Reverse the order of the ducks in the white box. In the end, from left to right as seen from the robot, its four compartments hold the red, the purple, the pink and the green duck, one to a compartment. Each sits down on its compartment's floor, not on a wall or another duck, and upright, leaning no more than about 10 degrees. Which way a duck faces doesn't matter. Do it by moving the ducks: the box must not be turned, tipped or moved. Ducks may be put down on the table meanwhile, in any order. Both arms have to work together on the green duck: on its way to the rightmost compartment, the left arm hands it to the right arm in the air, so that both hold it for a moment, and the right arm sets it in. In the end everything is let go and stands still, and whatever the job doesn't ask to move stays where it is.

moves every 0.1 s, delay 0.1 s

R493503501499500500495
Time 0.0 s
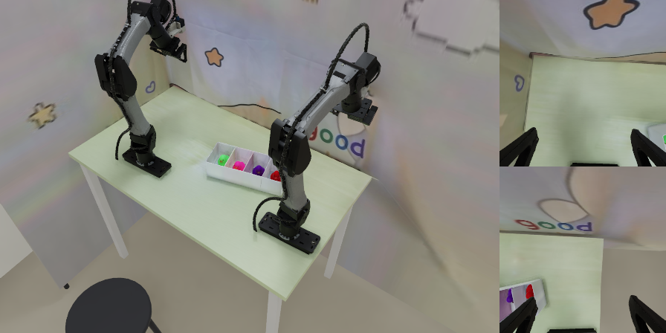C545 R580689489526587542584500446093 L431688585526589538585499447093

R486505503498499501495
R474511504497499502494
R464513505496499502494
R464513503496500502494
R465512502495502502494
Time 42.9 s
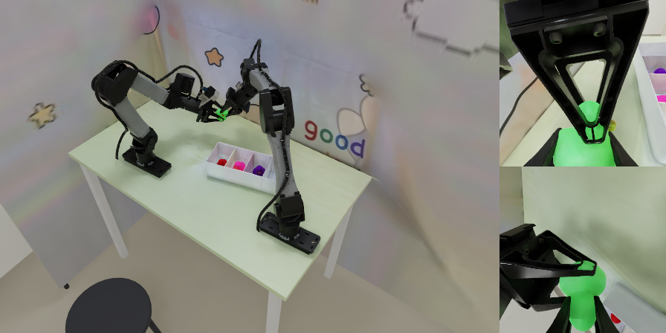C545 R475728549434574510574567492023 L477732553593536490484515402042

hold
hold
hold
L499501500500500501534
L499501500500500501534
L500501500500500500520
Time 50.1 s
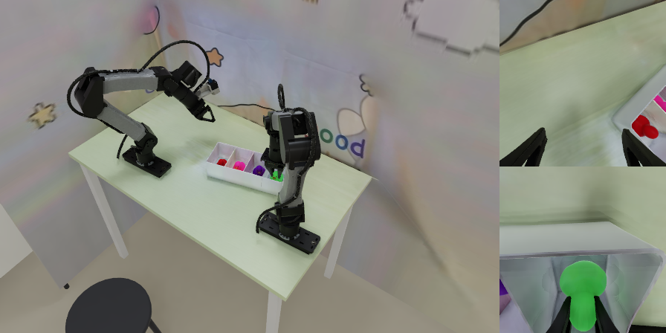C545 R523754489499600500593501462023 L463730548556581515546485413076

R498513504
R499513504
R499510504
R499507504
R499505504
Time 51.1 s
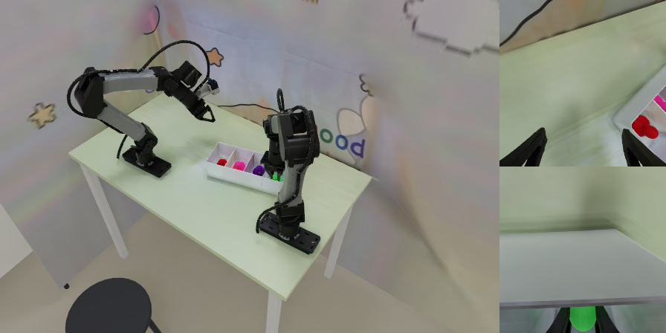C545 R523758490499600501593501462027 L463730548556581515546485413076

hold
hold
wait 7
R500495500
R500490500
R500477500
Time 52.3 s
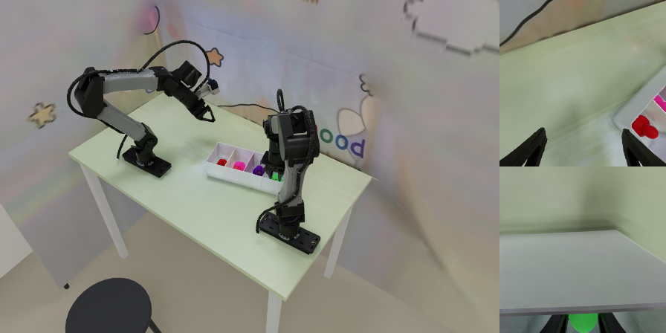C545 R523758489499600500593501462030 L463730548556581515546485413076

R500464501
R499452502
R499447499
R491452501499500499507
R483459503497500498507
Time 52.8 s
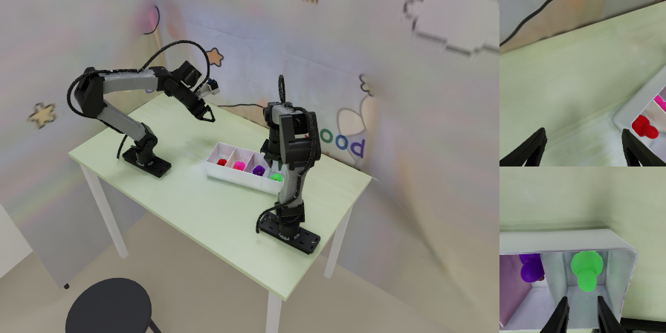C545 R522743493498600504592503462032 L463730548556581515546485413076

R477473506496500497500
R479486507495501497500
R484494505495502496500
R488495505497502496500
R489494506499502497500
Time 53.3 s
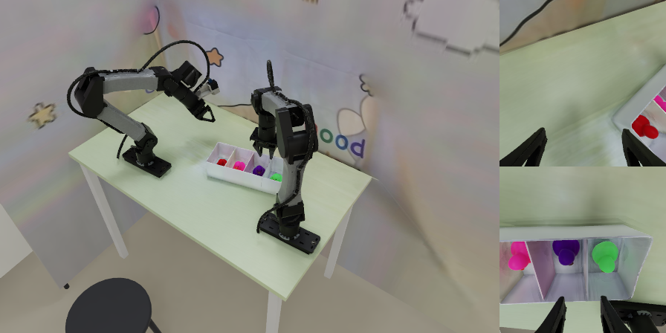C545 R513737498500600499593500463036 L463730548556581515546485413076

R493494505
R494495504
R495495504
R494495505500500497500
R494495505
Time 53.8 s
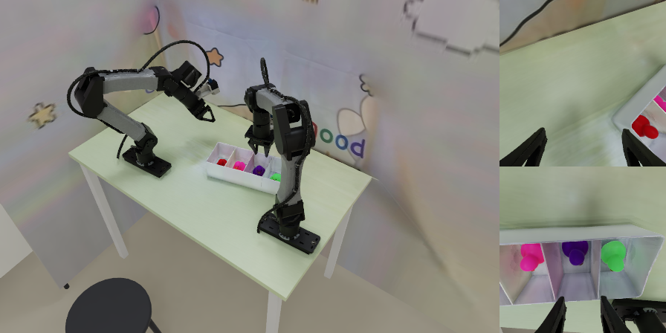C545 R510736500501600499592499461036 L463730548556581516546485412076

R494495505
R497496503
R499496501
R501496500
R501496500
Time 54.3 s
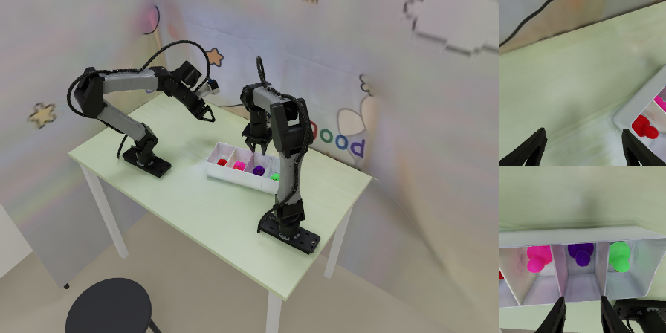C545 R508736501502600499592498461036 L463730548556581516546485412076

R501496500
R501496500
R501497500
R501498500
hold
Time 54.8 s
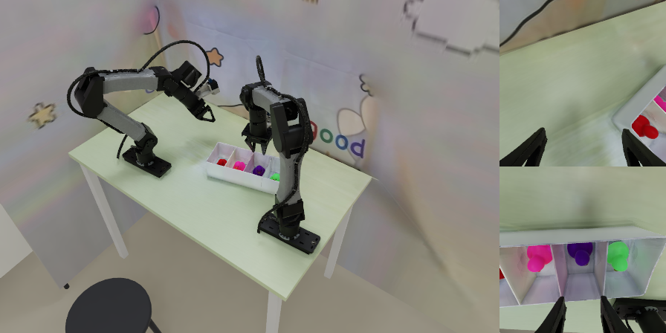C545 R508735501503600499592497461036 L463730548556581516546485412076

hold
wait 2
R499511499
R499521499499499499500
R499535498
R500542499
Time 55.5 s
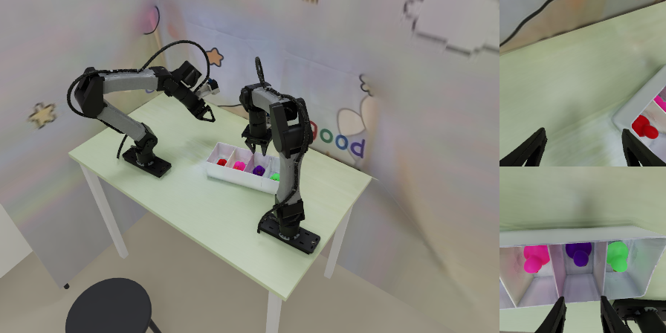C545 R508739500504600497593495462036 L463730548556581516546485412076

R500535502501499499500
R499528506503500500500
R498524508505500501500
R499524505504500501500
R500521504
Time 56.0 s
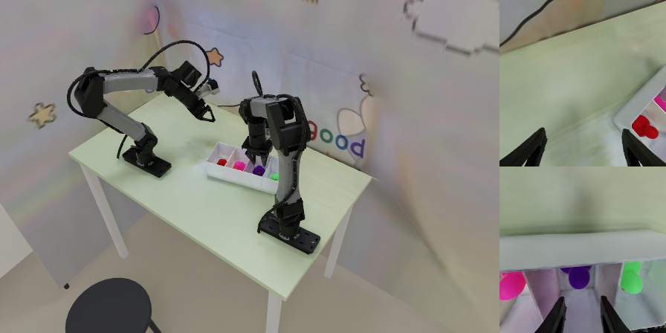C545 R509750499506600496593493463036 L463730548556581516546485412076

R500518504502500501495
R500515504502500501495
R500514502502500501495
R501514501
R501514501
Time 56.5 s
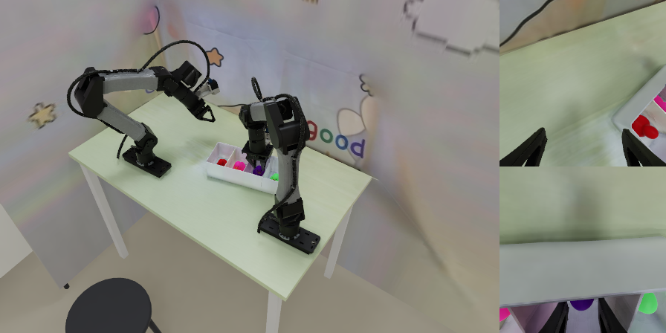C545 R509755500505600497593494463031 L463730548556581516546485412076

R501514501
R501511501
R502508500
R502506500
R502505500
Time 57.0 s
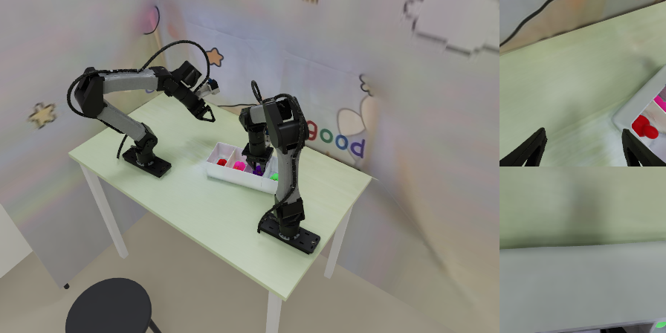C545 R509757500505600498593495463031 L463730548556581516546485412076

R502505499
R502505499
R501504499
R500502500
R500501501500500500495
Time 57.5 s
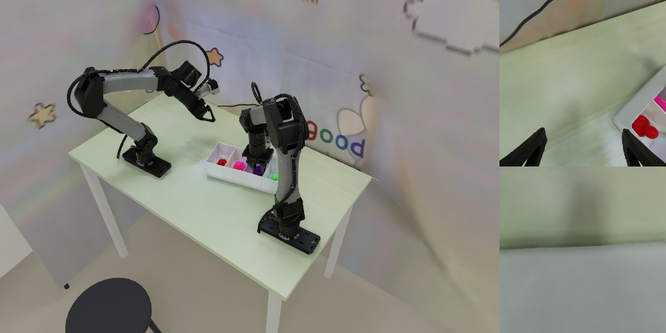C545 R509758500505600498593495463031 L463730548556581516546485412076

R500500501500500500495
R500500500500500500494
R500500500500499500494
R500500500500499500494
R500500500500500500494
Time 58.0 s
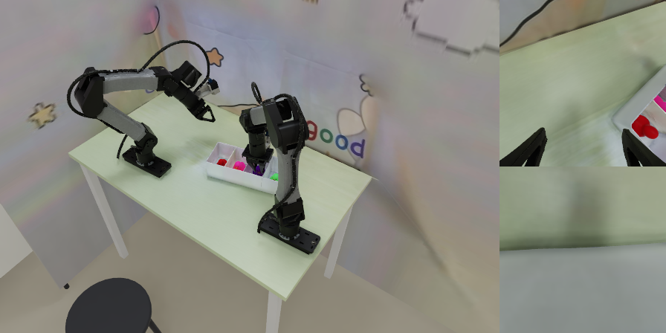C545 R509758500505600499593495463024 L463730548556581516546485412076

R500500500500500500495
R500500500500500500495
R500500500500500500507
hold
hold
hold
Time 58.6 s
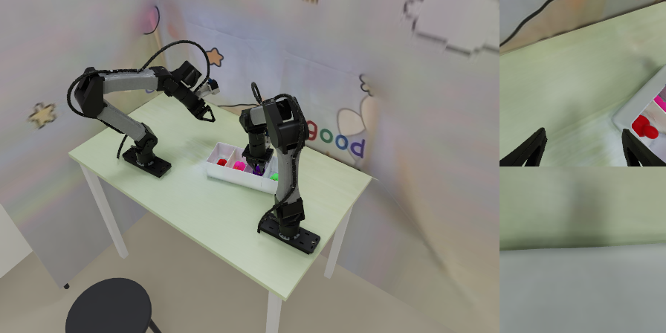C545 R509758500505600498593495463023 L463730548556581516546485412076

R500495498
R499490497
R498476494
R497462491
R497448491 L502501497500498502495
R496442492 L505501493499496504495
R499452491 L505501493498496504494
R502455489 L509502486497492507494
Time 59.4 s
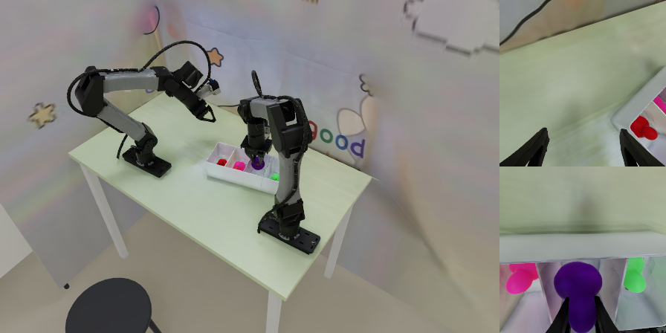C545 R507744500504600501593497464023 L465730547555582516547485413070

R505455488497501499500 L510504480495488511494
R505457490 L509506478495488512494
R518462494 L509507478494483514494
R531470496498501501500 L508508476494479516494
R530478496 L504507482495482514494
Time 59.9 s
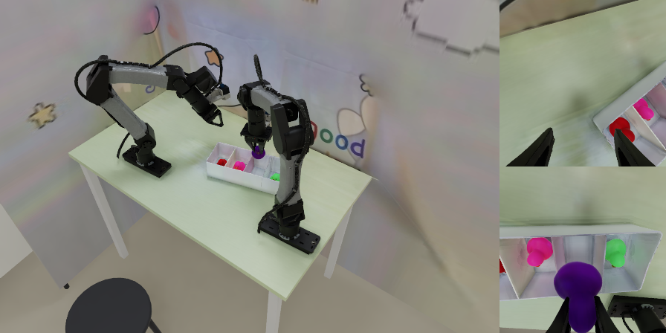C545 R511732500505600499593495462023 L473730537543589515557486419059

R532485499 L501507483496482514494
R532490501501497502500 L497508486496482514494
R538492504502497503500 L501507482496483515494
R529493503502497503500 L498508485497487513494
R527495504502496503500 L496507486498487514494
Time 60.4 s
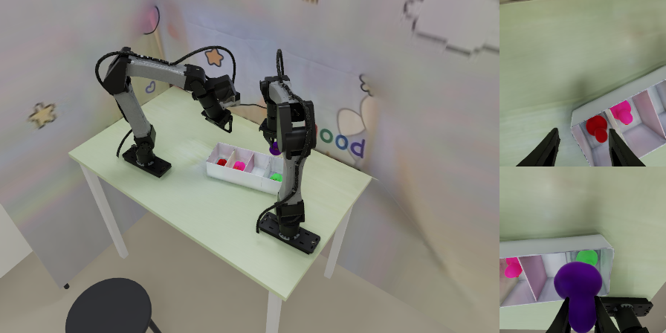C545 R527730501504600497591495459023 L480731528530594515570489429048

R528497506503495504500 L496507484498486515494
R536498509503496504500 L501507479497486516494
R528498508503497503500 L496507485498488514494
R525500510503495504500 L493508485498487515495
R527500513503495504500 L494507482497487517500
